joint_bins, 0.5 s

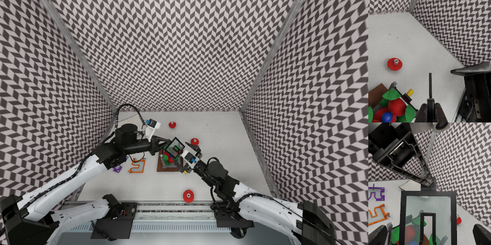R joints 55 53 21 33 6 -17, 211 -36 267, 66 75 2, 72 -64 28, 92. L joints -36 66 56 -16 26 -19, 251 31 294, 38 -84 -38, -69 -53 49, 7. Camera -45 -55 799, 63 1 -77, 0 -100 -1

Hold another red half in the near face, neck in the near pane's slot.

128 127 129 126 128 128 255 128 128 128 128 128 128 0
